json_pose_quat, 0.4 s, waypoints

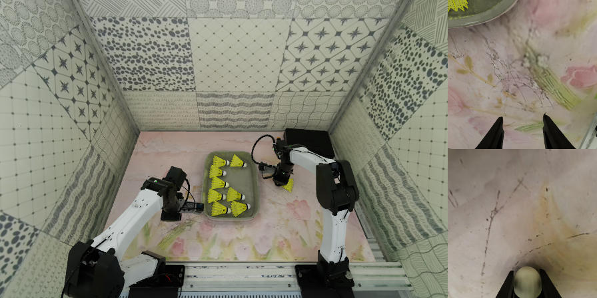R 390 -209 15, 1 2 -100, 91 -42 0, 26. L 199 248 108, 11 0 -99, -99 1 -11, 41. Camera -106 62 878, 63 0 -77, 0 -100 0
{"right": {"position": [0.390, -0.209, 0.015], "rotation": [0.004, -0.843, -0.538, -0.009], "gripper": 0.026}, "left": {"position": [0.199, 0.248, 0.108], "rotation": [0.038, -0.704, 0.709, -0.036], "gripper": 0.041}}

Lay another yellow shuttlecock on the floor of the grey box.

{"right": {"position": [0.390, -0.206, 0.091], "rotation": [0.004, -0.838, -0.545, -0.011], "gripper": 0.022}, "left": {"position": [0.200, 0.248, 0.108], "rotation": [0.038, -0.702, 0.710, -0.036]}}
